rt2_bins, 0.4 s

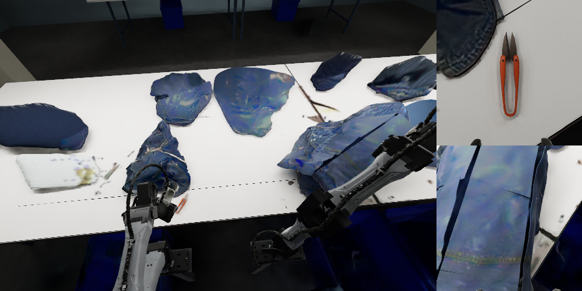R 189 -592 353, 44 -58 -68, -80 -60 0, 46. L 189 196 96, 42 -25 -87, -51 -86 0, 41. Camera -123 9 882, 62 -4 -78, -9 -100 -2

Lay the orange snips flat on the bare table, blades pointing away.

0 128 128 128 128 128 128 127 151 114 102 128 129 128 147
